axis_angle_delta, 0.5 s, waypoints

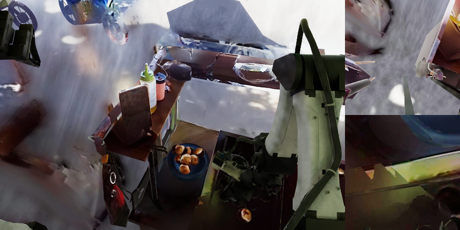R 280 -177 -182, 25 49 -84, 84 -54 -6, 59. L 269 269 304, 47 0 -88, -2 -100 -1, 92. Camera -130 -11 542, 72 -1 -70, -4 -100 -3

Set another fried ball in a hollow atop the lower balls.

right position: -5.7 -7.2 -1.7; rotation: -0.51 0.08 0.86 26.1; gripper: 5.9
left position: 0.0 0.0 0.0; rotation: -0.01 -0.99 -0.13 0.1
